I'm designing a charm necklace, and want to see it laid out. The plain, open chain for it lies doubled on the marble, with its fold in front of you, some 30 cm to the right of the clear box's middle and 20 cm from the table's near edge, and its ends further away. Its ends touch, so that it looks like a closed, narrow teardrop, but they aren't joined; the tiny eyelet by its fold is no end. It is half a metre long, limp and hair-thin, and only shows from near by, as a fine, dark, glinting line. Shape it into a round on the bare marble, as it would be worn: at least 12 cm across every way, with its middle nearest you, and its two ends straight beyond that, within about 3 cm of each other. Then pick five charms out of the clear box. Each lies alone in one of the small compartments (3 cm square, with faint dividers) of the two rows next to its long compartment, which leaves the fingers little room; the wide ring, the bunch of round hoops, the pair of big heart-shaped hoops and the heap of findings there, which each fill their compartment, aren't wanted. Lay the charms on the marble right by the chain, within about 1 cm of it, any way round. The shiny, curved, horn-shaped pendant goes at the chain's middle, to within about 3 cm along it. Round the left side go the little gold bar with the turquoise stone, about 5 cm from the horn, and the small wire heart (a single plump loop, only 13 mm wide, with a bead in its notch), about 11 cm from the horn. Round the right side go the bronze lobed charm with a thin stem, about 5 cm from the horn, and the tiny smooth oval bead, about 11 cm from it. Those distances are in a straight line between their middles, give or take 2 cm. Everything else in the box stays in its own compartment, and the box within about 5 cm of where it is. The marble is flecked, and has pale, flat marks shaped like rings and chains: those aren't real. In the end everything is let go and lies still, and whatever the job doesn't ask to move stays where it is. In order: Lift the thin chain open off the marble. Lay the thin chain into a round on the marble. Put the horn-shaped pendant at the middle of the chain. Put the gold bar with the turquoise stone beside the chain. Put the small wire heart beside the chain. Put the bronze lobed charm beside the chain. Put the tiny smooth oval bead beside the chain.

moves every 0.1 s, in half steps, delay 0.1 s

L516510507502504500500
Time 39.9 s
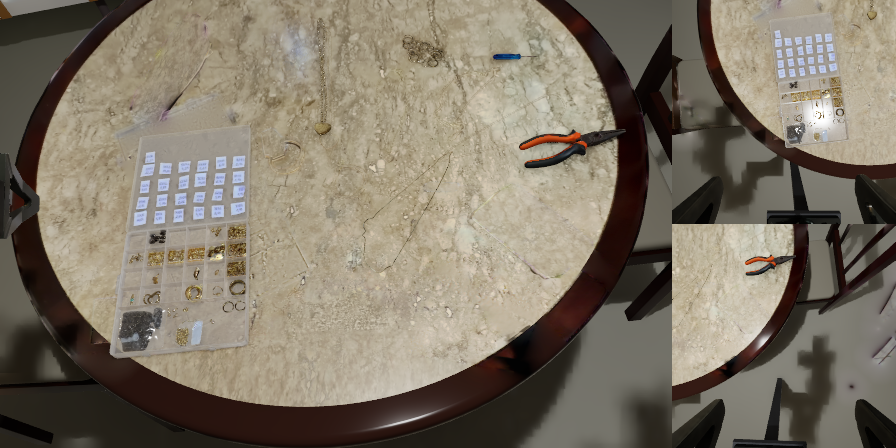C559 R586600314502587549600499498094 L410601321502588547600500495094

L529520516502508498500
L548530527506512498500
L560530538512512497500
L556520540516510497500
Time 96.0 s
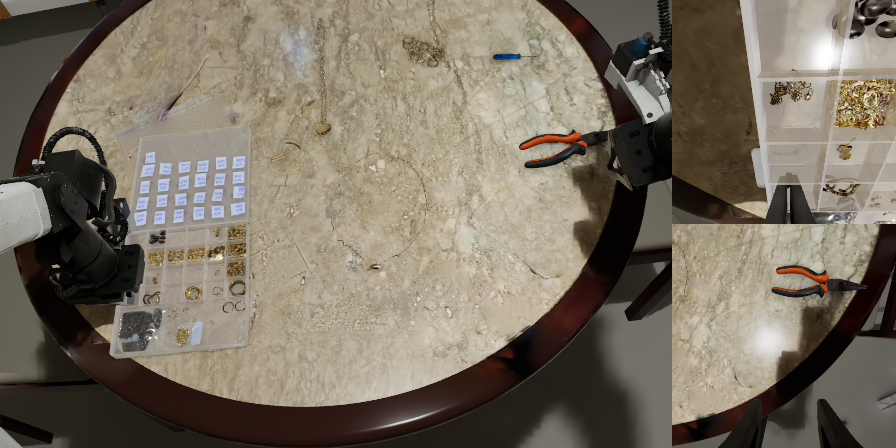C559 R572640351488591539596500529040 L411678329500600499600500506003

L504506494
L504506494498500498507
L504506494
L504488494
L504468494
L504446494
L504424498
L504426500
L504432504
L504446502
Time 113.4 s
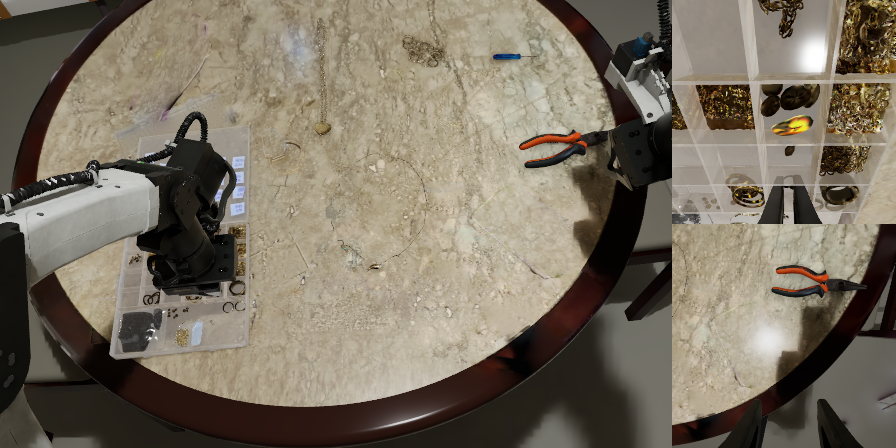C559 R572640351488591539596500529040 L442678331500600499600500507007

L500506496498500498507
L500506496
L500506496
L500506494
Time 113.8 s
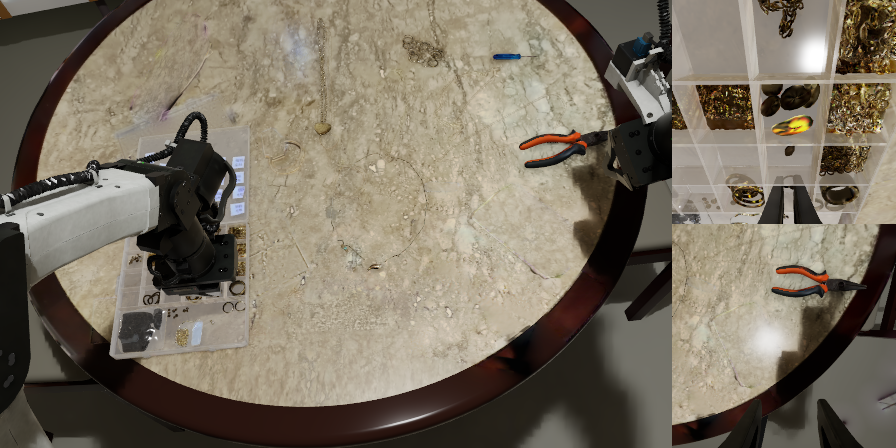C559 R572640351488591539596500529040 L442678331500600499600500507007

L500506494
L500506494
L500506494
L501506492
L500506494
L500506494
L500506494
L500506494
L498506494
L498506494
L500486494
L501466492
L500448496
L500428496
L508422506
L517420513
L532424526506500496500
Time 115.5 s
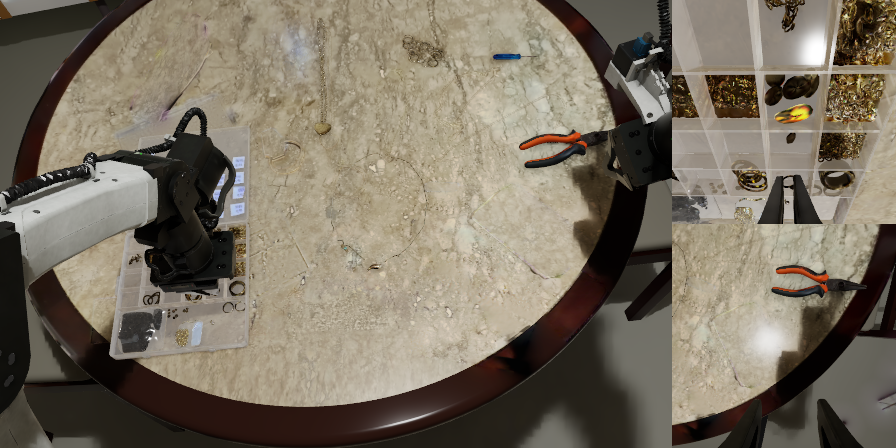C559 R572640351488591539596500529040 L442674331499600497600501508007

L546430533506500496500
L563440542506500496500
L571456543
L558468532
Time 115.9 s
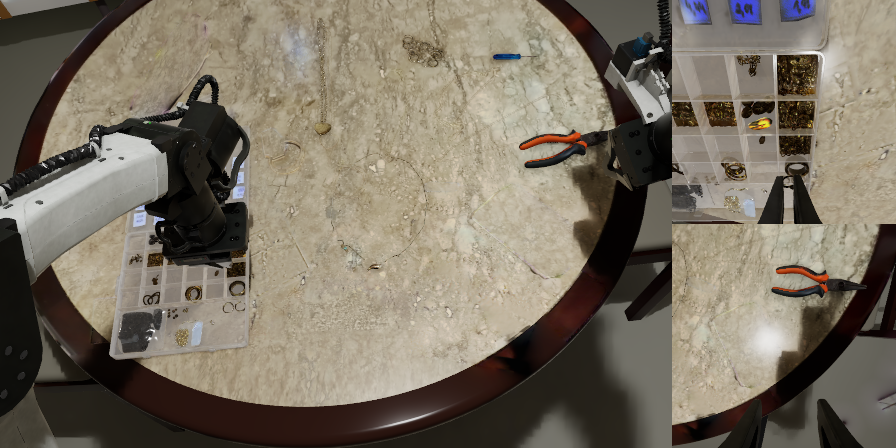C559 R572640351488591539596500529040 L451668339501600502600499507007

L556470532500498498500
L560468536502496498500
L567466542
L573470547504498496500
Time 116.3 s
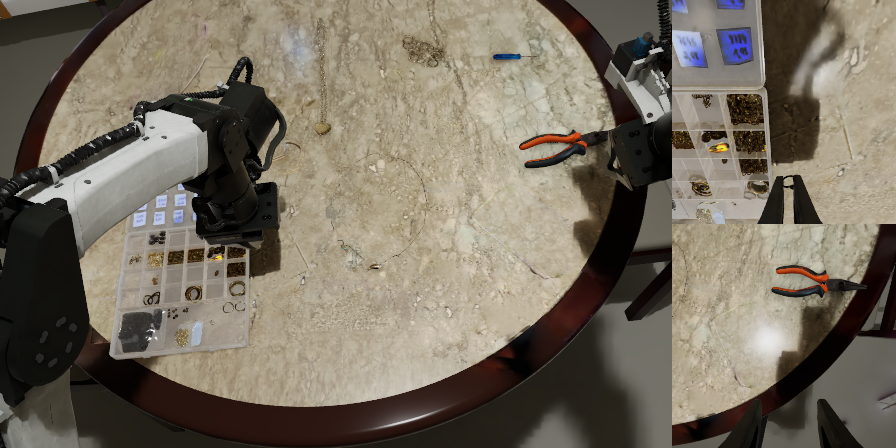C559 R572640351488591539596500529040 L459669345501600502600499508007

L573474545
L566476538502498498500
L560480534
L549482525502498498500
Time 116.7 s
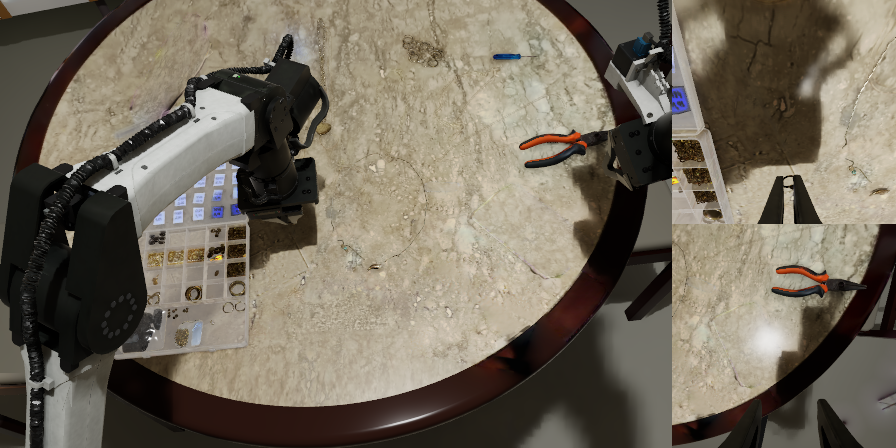C559 R572640351488591539596500529040 L472670355503600505600497508007

L541482521
L527480512
L523480510
L520482505
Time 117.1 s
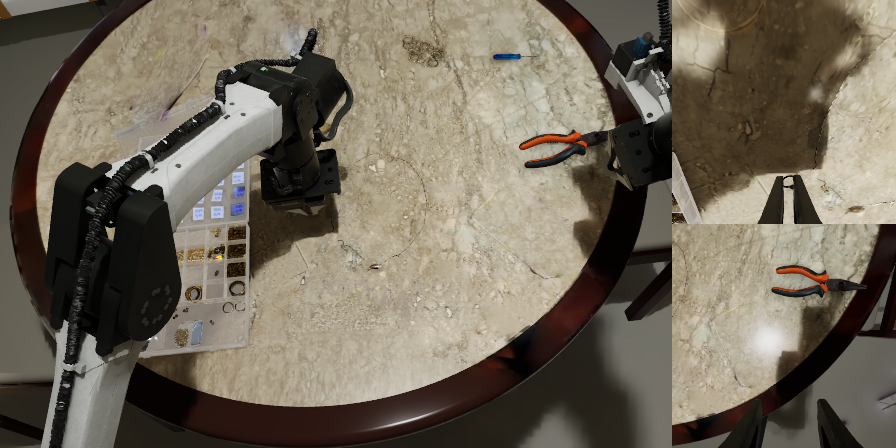C559 R572640351488591539596500529040 L477672359503600506600497509007

L520484505
L518482501
L514484499
L510484497
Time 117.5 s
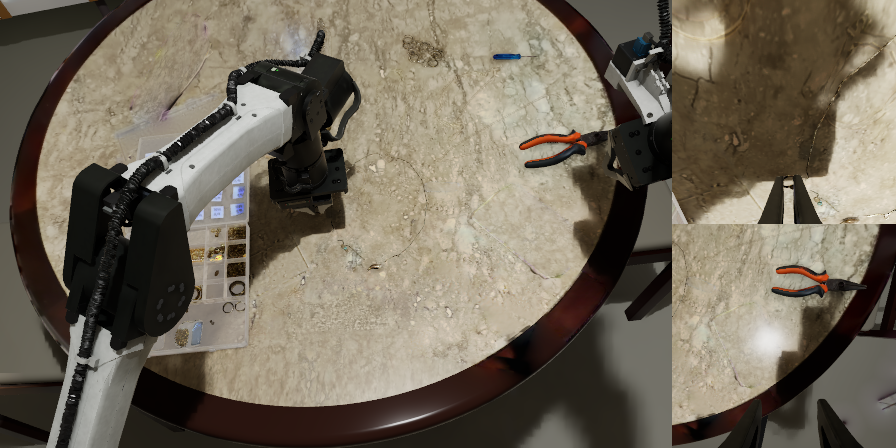C559 R572640351488591539596500529040 L479674360503600505599497510007

L508482499
L508486499
L506490498
L508490499
L508490499
L508488501
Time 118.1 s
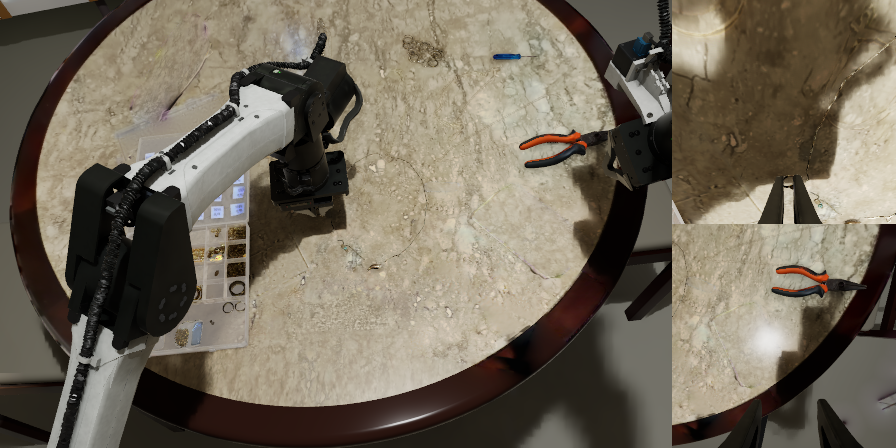C559 R572640351488591539596500529040 L479674360502600504599497510007

L508488501
L508488501
L508488501
L506488500
L504488502
L502488504
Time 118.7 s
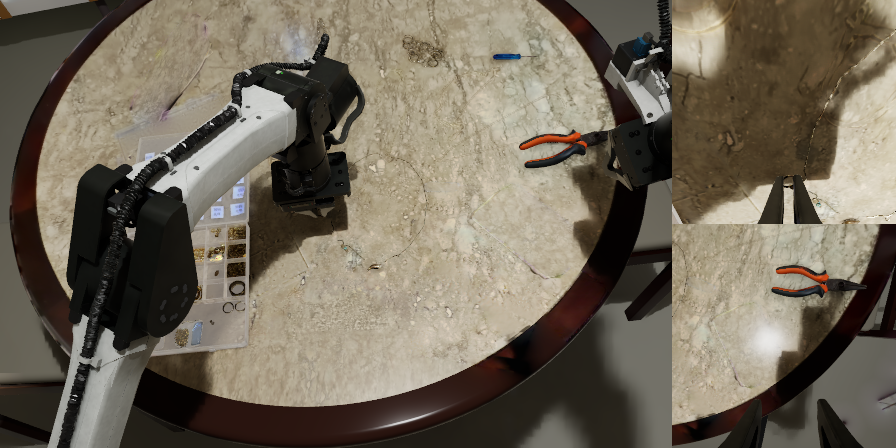C559 R572640351488591539596500529040 L479674359502600504600497509007

L502488504
L502490504
L502490504
L502490504
L502490504
L502490504
L502490504
L502490504
L500492502
L500494500
L500496500
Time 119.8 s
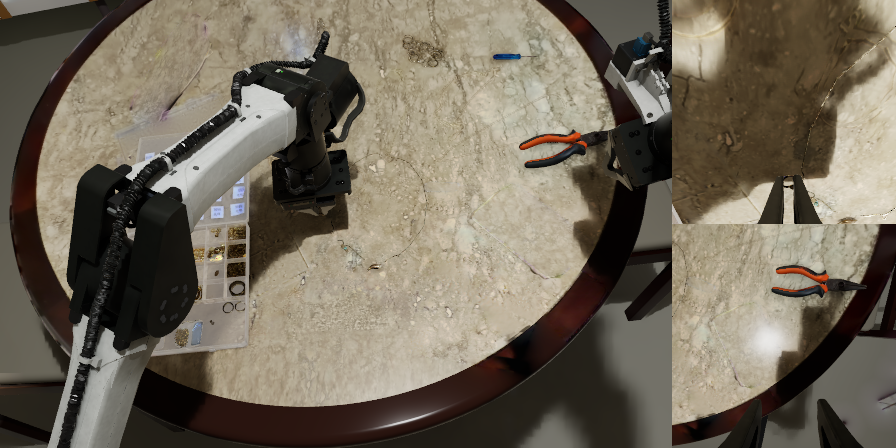C559 R572640351488591539596500529040 L480674360503600505600497509007

L500496500
L500494500
L500496500
L498496500
L500496500
L500496500
L500496500
L498496500
L502500500
L504506500
L504512498
L504516498
L504520500
L504524498
L502528496
L502532496
L500532494
L500532494
L500530494498500500514
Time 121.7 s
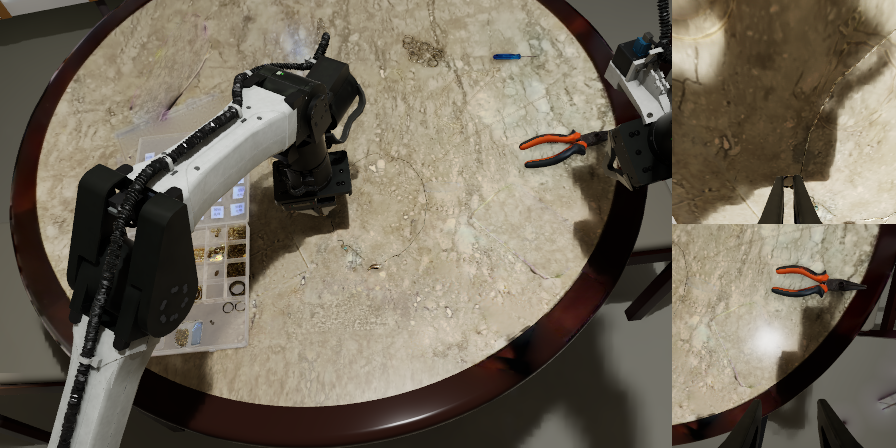C559 R572640351488591539596500529040 L480675360503600506600496509007

L500526494498500500511
L502520496500500500506
L500514496
L495476492
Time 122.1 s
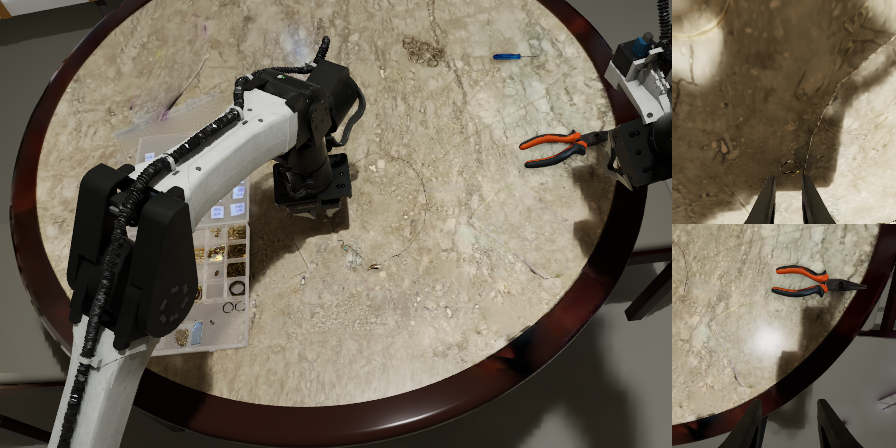C559 R572640351488591539596500529040 L480676360503600506600496509018

L487436489498500502500
L463410482
L438396474496500502500
L416420461494502504495
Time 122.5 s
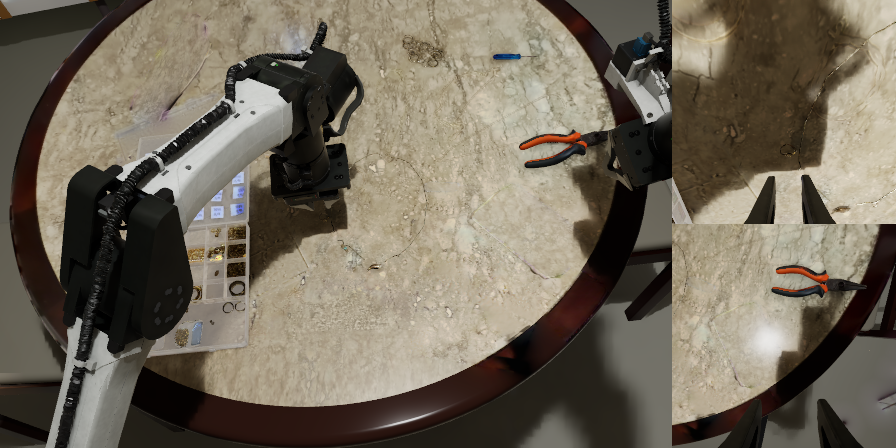C559 R572640351488591539596500529040 L479668360504600508599495509018

L397458453488502507495
L393498449483502509494
L401520452483504509495
L407524454486506507495
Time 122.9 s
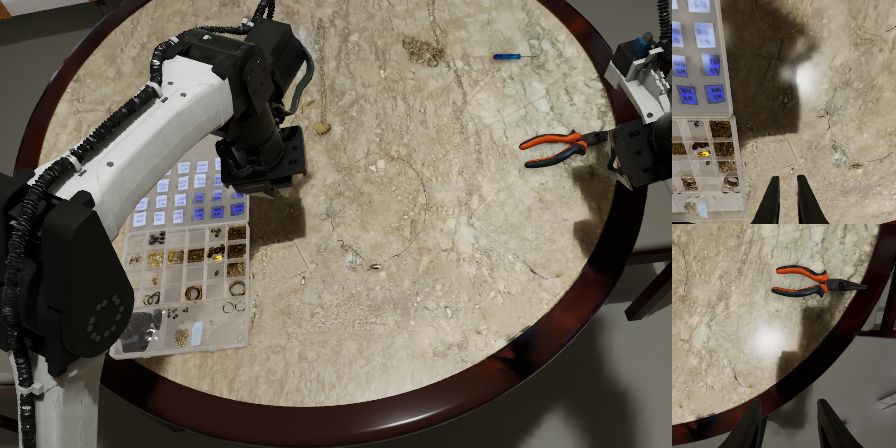C559 R572640351488591539596500529040 L464656354503600506599497510010

L412518462492506503495
L414516470496506502495
L414518472498506500500
L417520475498506500500
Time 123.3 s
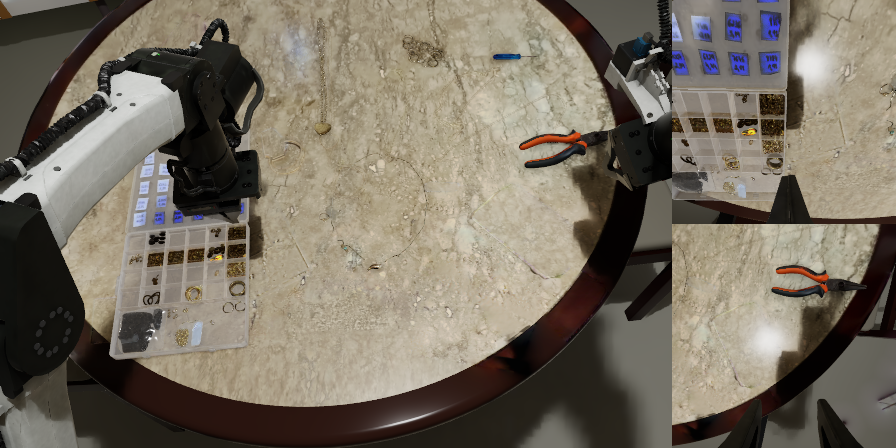C559 R572640351488591539596500529040 L450657347500600501599500510000

L417524475498506500500
L417526475498506500500
L418528473498508500500
L418532473498508500500
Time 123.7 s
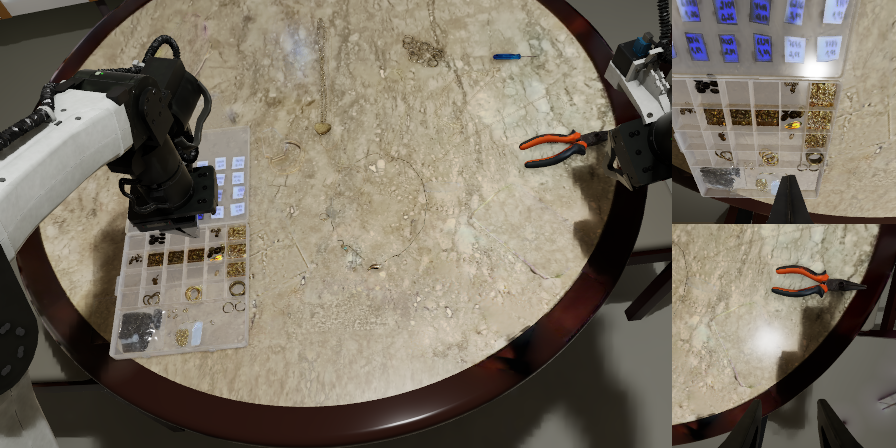C559 R572640351488591539596500529040 L438659343500600500599500510000

L422534473498508500500
L429534475498508500500
L451528485500508500500
L463530488500508500500
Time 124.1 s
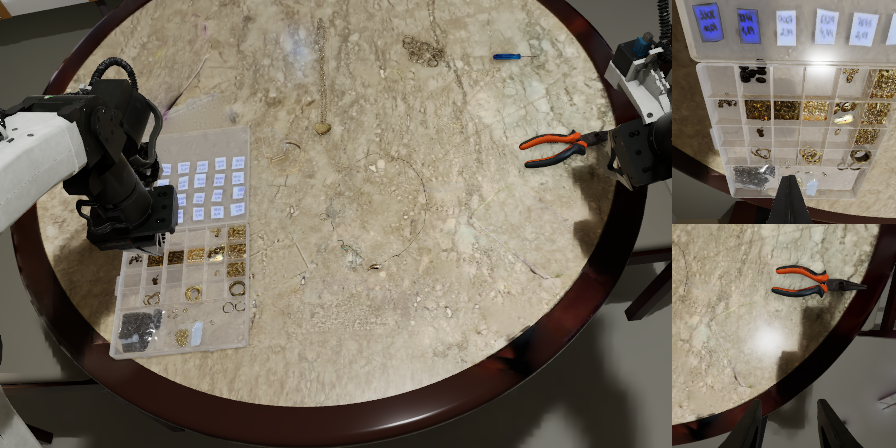C559 R572640351488591539596500529040 L426661339500600498599500510000

L469532490500506500500
L469536486
L471534488
L479528491
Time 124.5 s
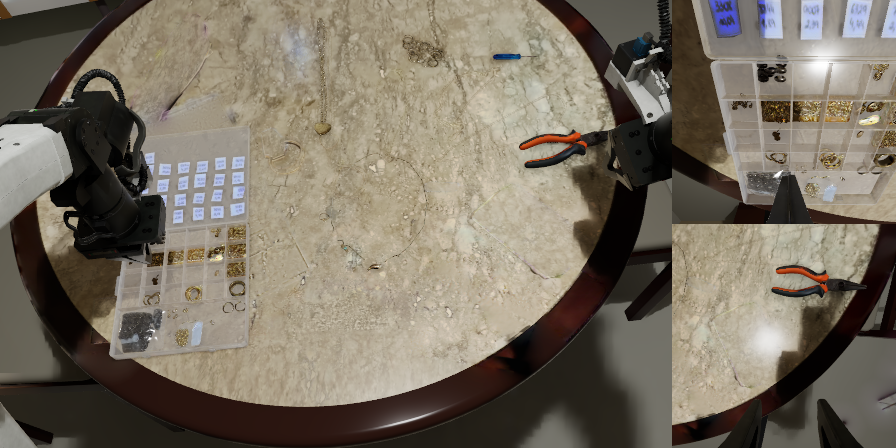C559 R572640351488591539596500529040 L422664337500600498600500508000

L486522495
L490526495
L492530494
L493532492
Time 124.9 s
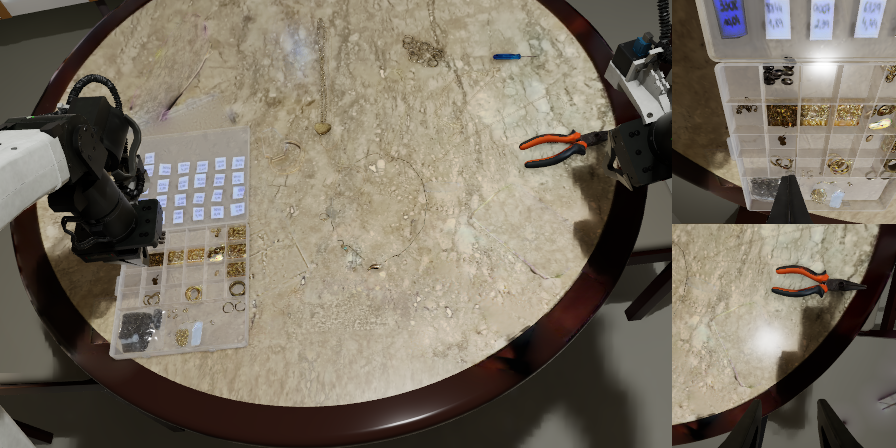C559 R572640351488591539596500529040 L420666337500600499600500508000

L493534492
L492536494
L493534492
L493530492
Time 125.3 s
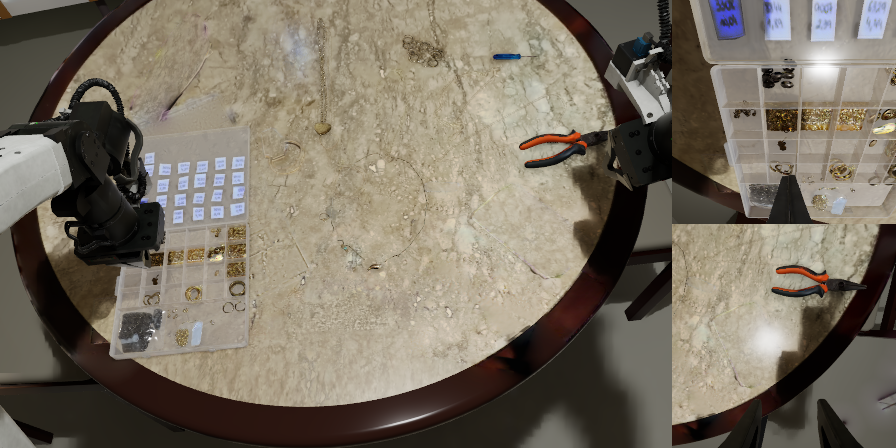C559 R572640351488591539596500529040 L420667338500600500600500508000

L493528490
L493526490
L493528488
L493528488
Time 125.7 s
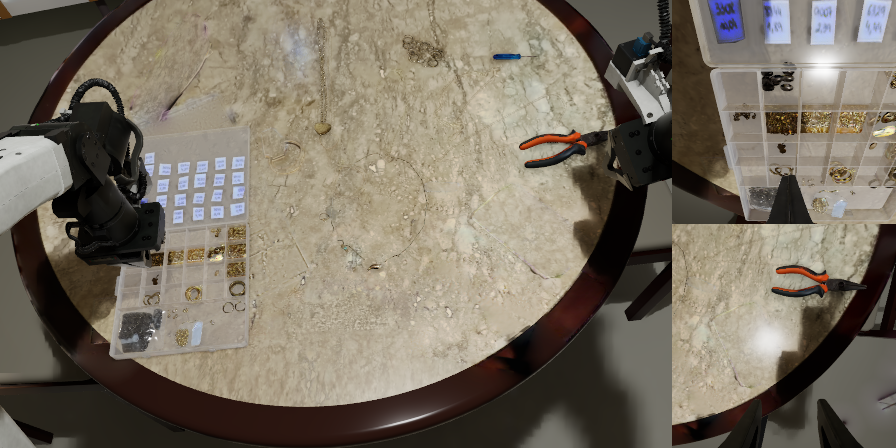C559 R572640351488591539596500529040 L420668338500600501600500508000

L493524490
L494518494
L496514498
L498512496
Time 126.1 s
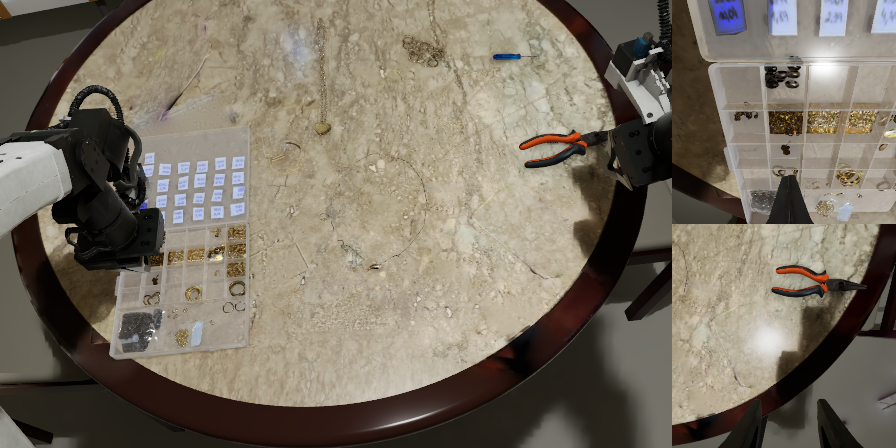C559 R572640351488591539596500529040 L419670337500600500600500507000

L500510496
L500506496
hold
hold
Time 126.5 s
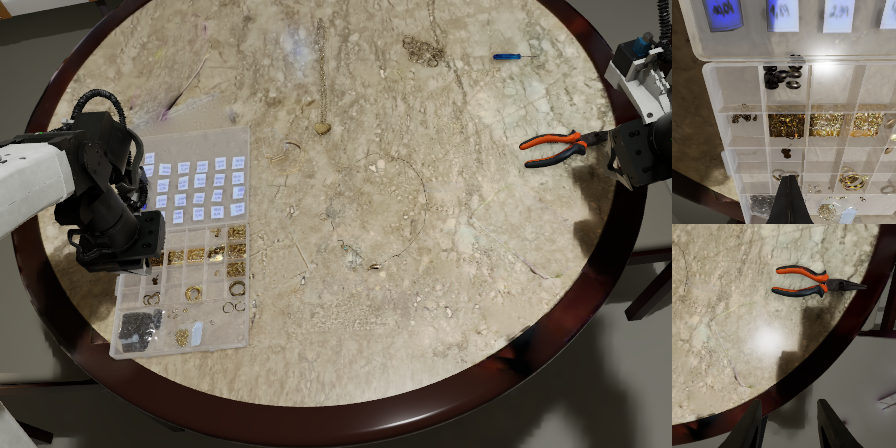C559 R572640351488591539596500529040 L419671337500600499600500507000

hold
L498508498
L498516498500502500500
L498520500
L498520502
L500518506
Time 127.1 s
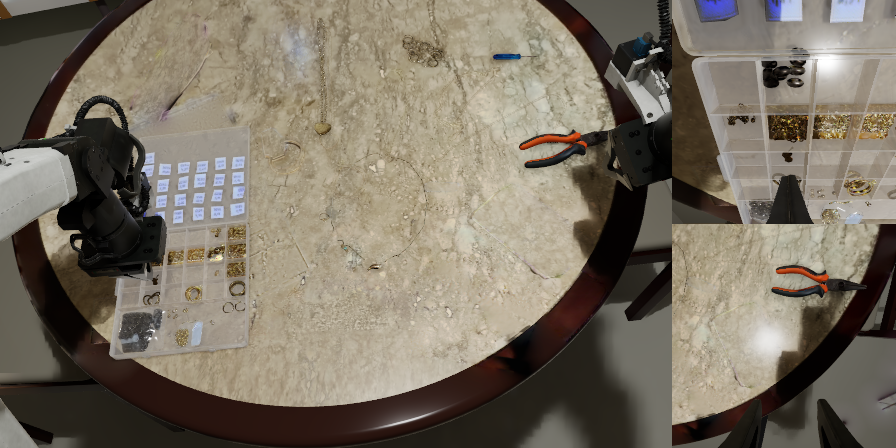C559 R572640351488591539596500529040 L419674336500600497600500506000

L500516506
L500514506
L500512506
L500510504
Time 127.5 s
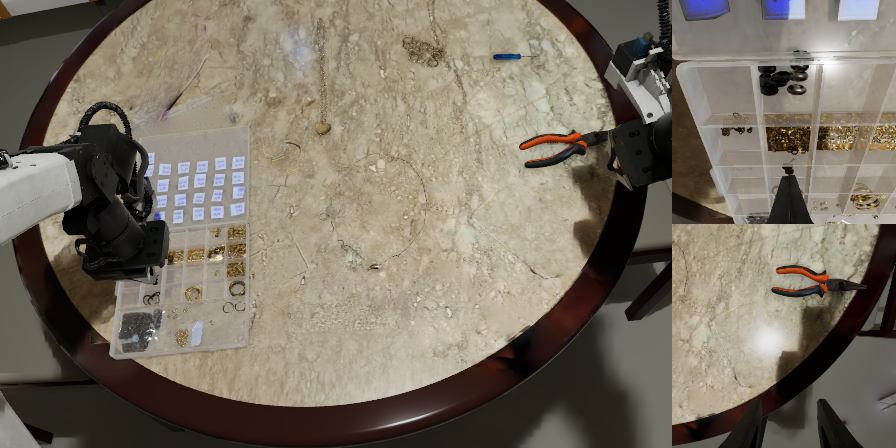C559 R572640351488591539596500529040 L419676336500600498600500506000

L500508502
L500506502
L498502502
L498502500500500500516
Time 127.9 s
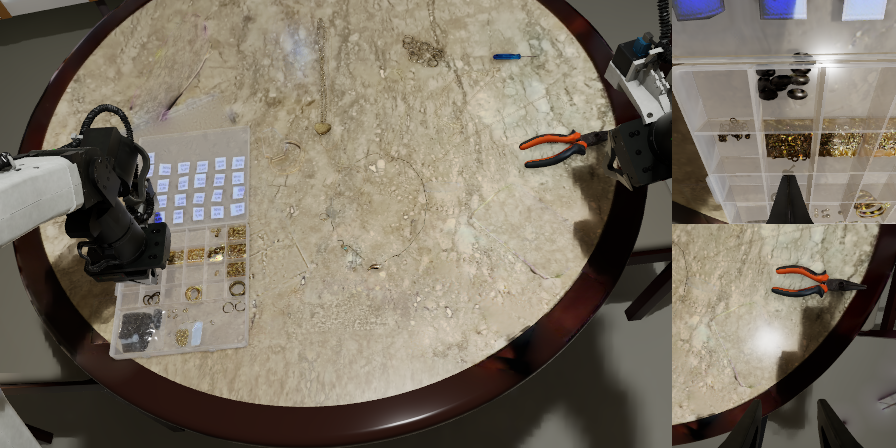C559 R572640351488591539596500529040 L419677336500600498600500506000

L500500500500500500516
L500500500500500500510
hold
hold
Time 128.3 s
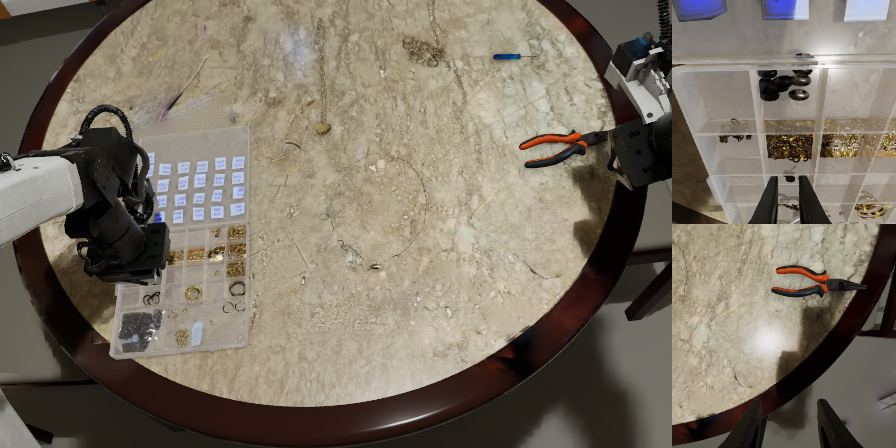C559 R572640351488591539596500529040 L419677336500600498600500506015

hold
L500504500
L500508500
L500510500
L500510500
L500508498
L500508498
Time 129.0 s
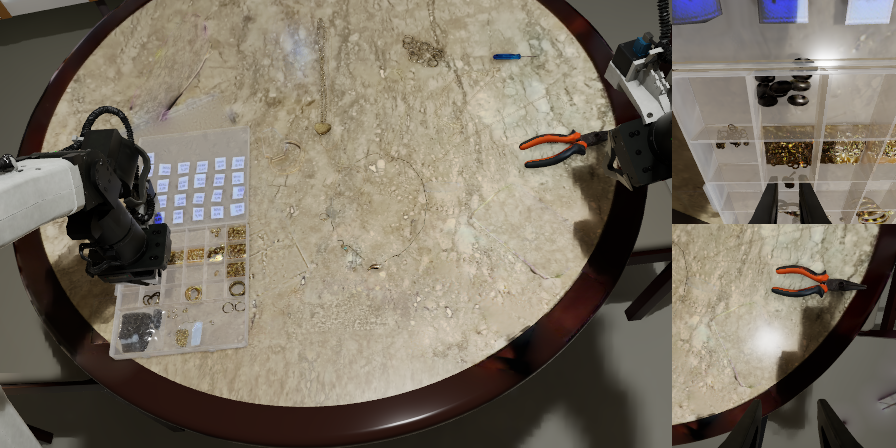C559 R572640351488591539596500529040 L419678336500600499600500506015

L500508498
L500508498
L500508496500500500495
L500508496500500500495
L500508496498500500495
L500508494498500500495
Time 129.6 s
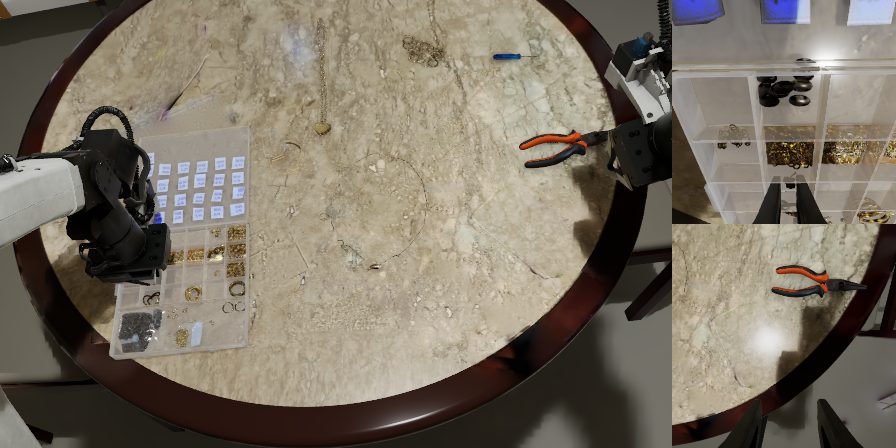C559 R572640351488591539596500529040 L419678336500600499600500506010

L500508494498500500495
L500508494498500500495
L500508494498500500495
L500506494498500500495
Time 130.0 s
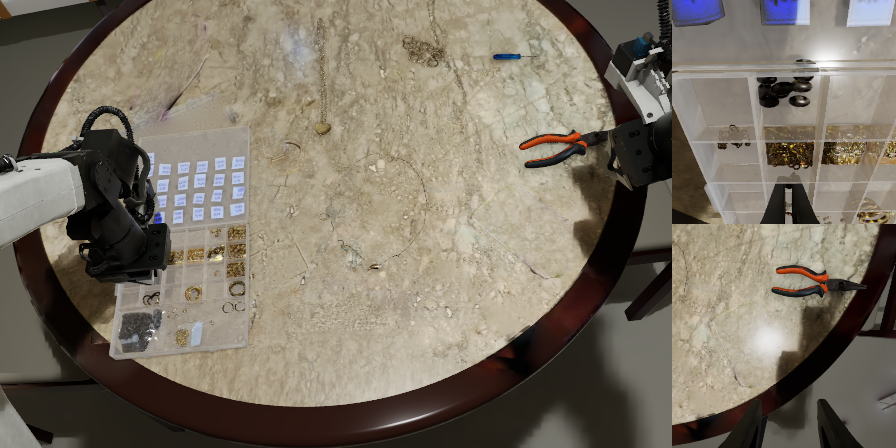C559 R572640351488591539596500529040 L419678336500600499600500506005

L500506494498500500495
L500506494498500500507
L500506494
L500488494
L500468494
L500446496
L500424496
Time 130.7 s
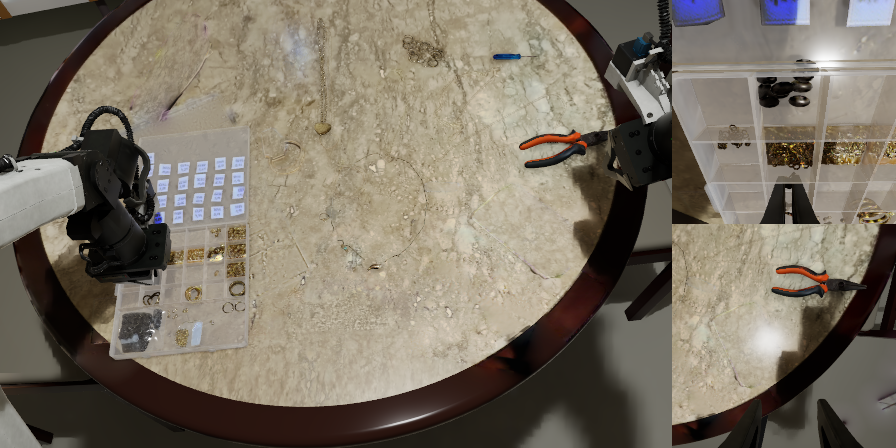C559 R572640351488591539596500529040 L419678336500600499600500506005

L500426498
L500432502
L500444504
L502448506
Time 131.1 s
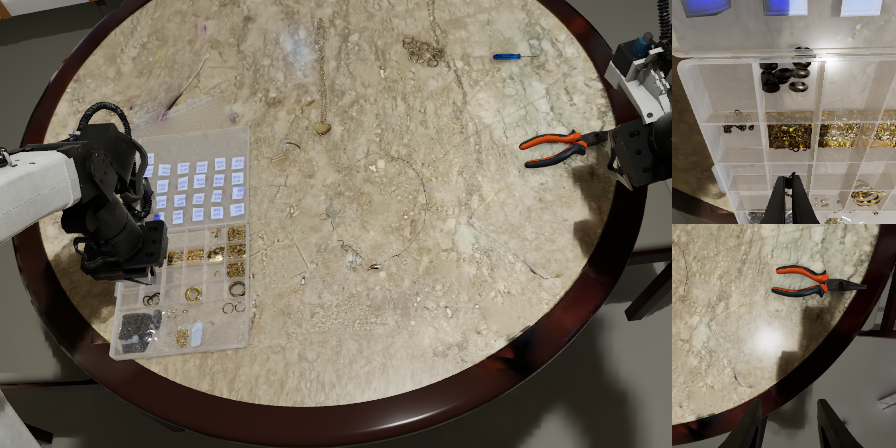C559 R572640351488591539596500529040 L419675335500600495600500506005

L501448510508500499500
L501448510508500499500
L501456510508500499500
L500472506
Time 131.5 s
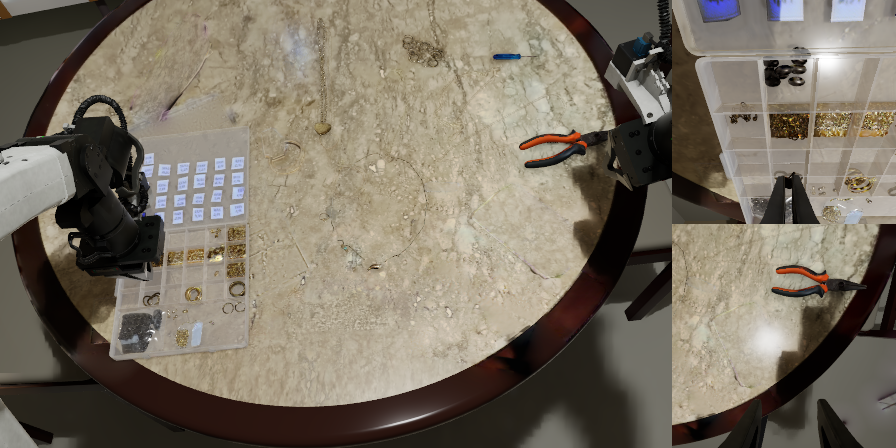C559 R572640351488591539596500529040 L419671336500600498600500506005

L500492498
L500504496
L502504498
L502504502
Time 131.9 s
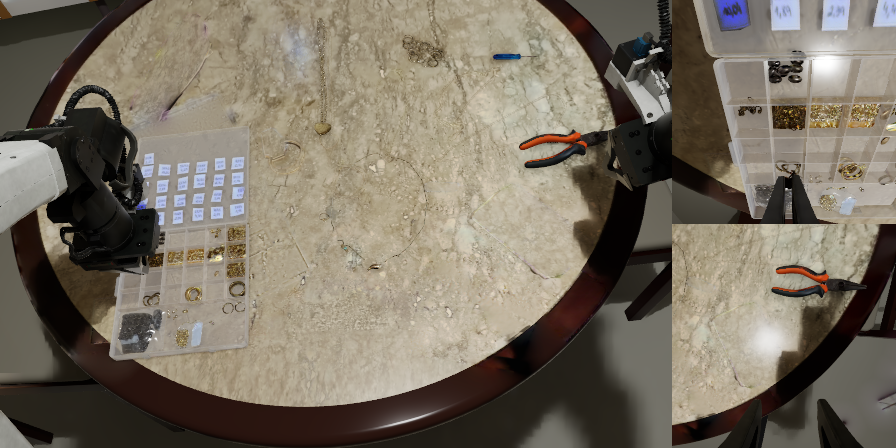C559 R572640351488591539596500529040 L419668336500600499600500506005

L502504502
L500504502
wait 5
L516496503500506500500
L532488504502512500500
L560484506502520500500
L584480505504526498500
L580482503504524498500
L580486501502524498500
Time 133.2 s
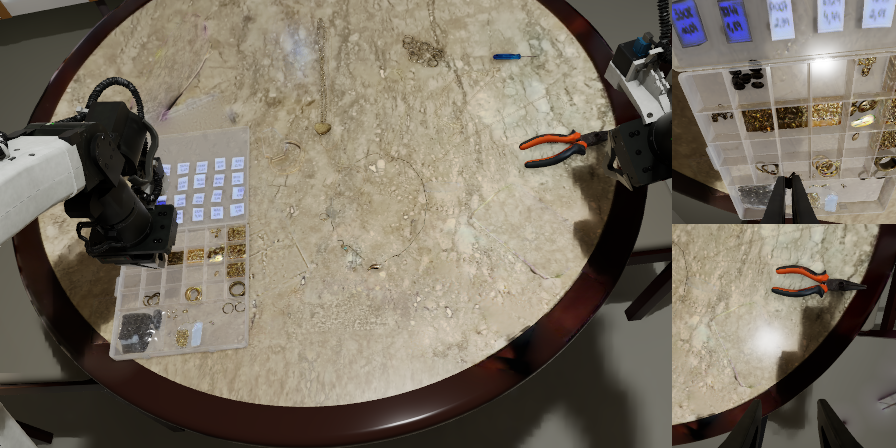C559 R572640351488591539596500529040 L427667337501600501600499497005

L580486503504522498500
L588486506504524498500
L568492500502518500500
L568498500500518500500
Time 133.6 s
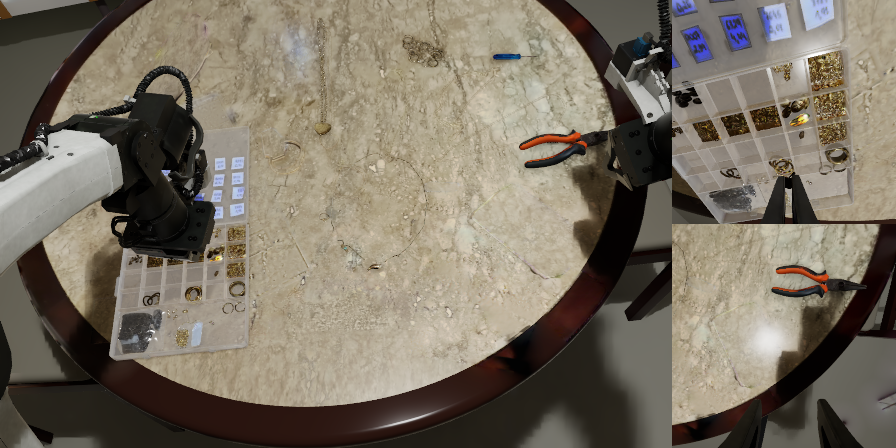C559 R572640351488591539596500529040 L439664338502600504599498483005

L572504501500520500500
L586506501500524500500
L570510498498518500500
L570510498498518500500
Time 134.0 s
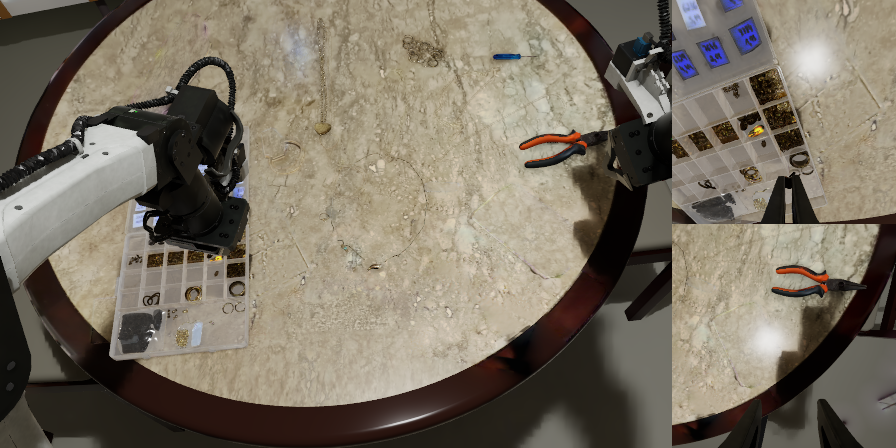C559 R572640351488591539596500529040 L451663339504600506596498472005

L572510501500520500500
L588510504502524500500
L570512498500520502500
L572512499500522502500
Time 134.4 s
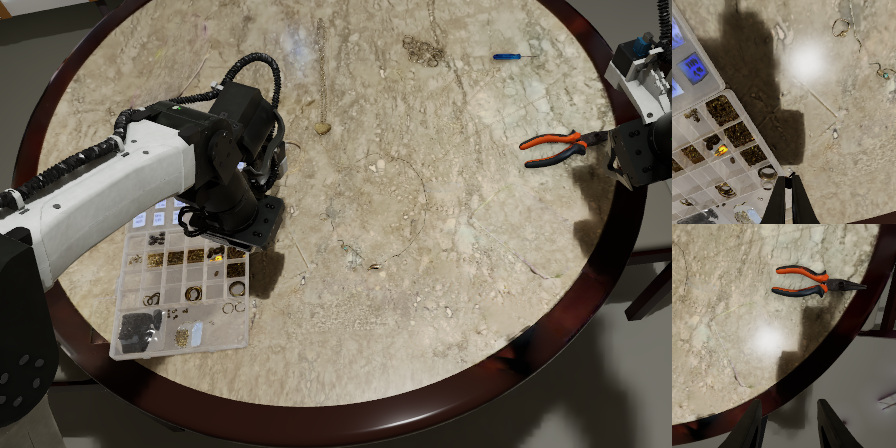C559 R572640351488591539596500529040 L462663340506600508593498462005

L572514501500522502500
L586514503502526502500
L566514496500522502500
L568516494500522504500
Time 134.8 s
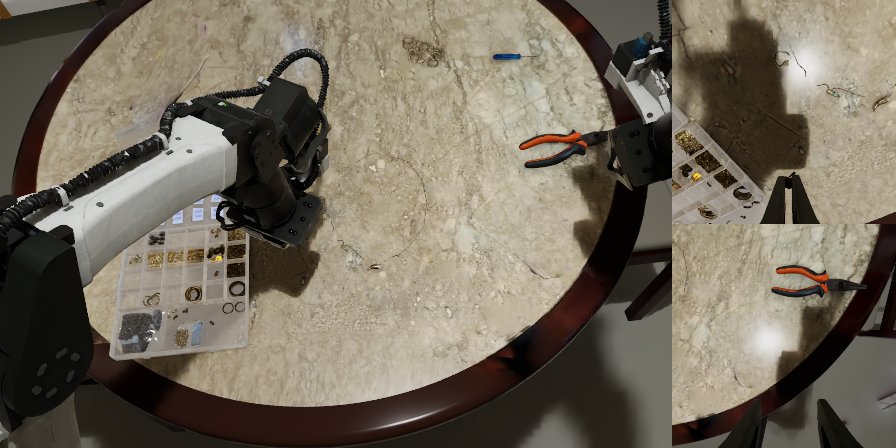C559 R572640351488591539596500529040 L475663341508599510587498451005

L570516496500522504500
L586518503502526502500
L566518496500522504500
L567522492500524504500
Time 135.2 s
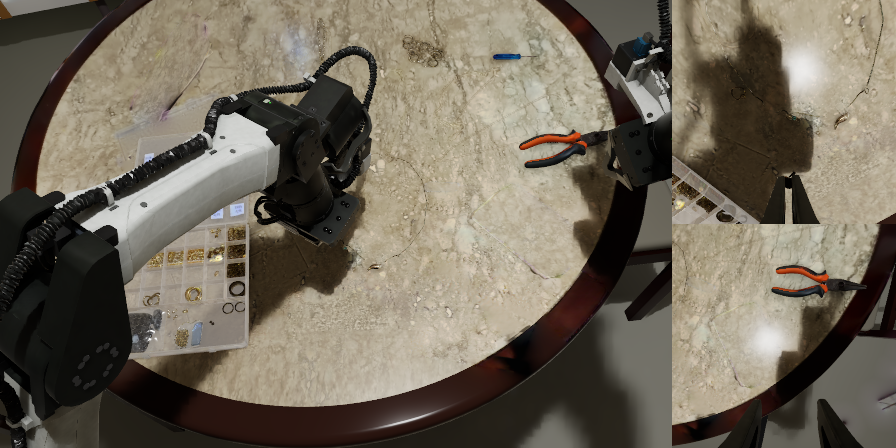C559 R572640351488591539596500529040 L487663343510599511581498441005

L568522494500524504500
L582524499502528504500
L587530493502528504500
L577532489502526504500
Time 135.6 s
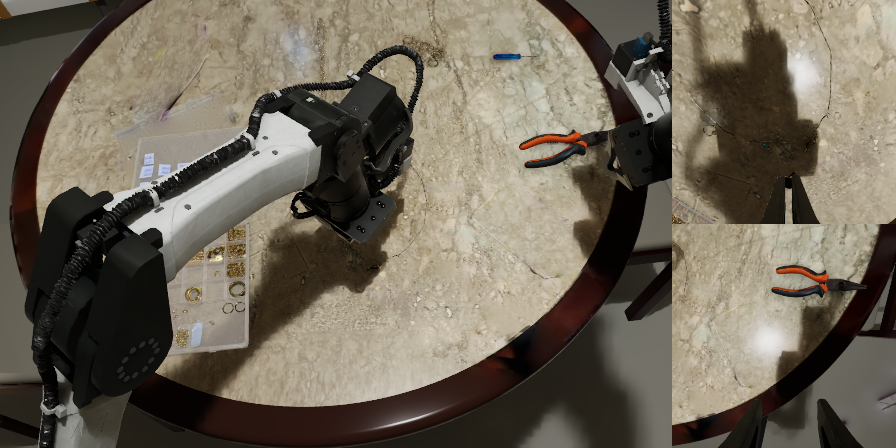C559 R572640351488591539596500529040 L498664344513598512573499432005

L561532490500522506500
L541528493500516506500
L532528494500512506500
L527532492498508506500
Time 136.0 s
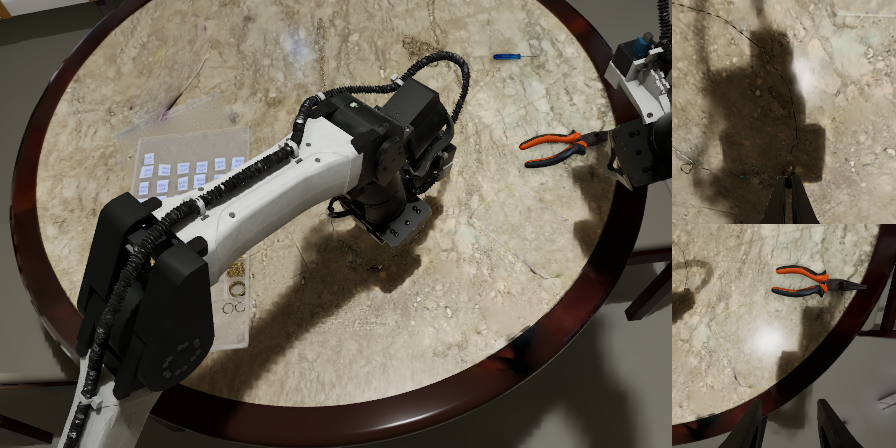C559 R572640351488591539596500529040 L506666344514598512567500426005

L527532492498506506500
L525532492498506506500
L517534489498504506500
L513536489498504506500
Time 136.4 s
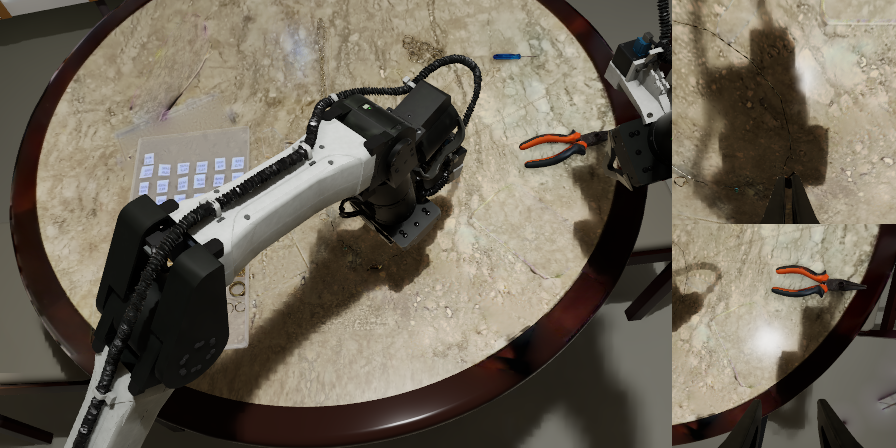C559 R572640351488591539596500529040 L509667344514598512566500425005

L509534491
L509538491
L509542491
L509540491
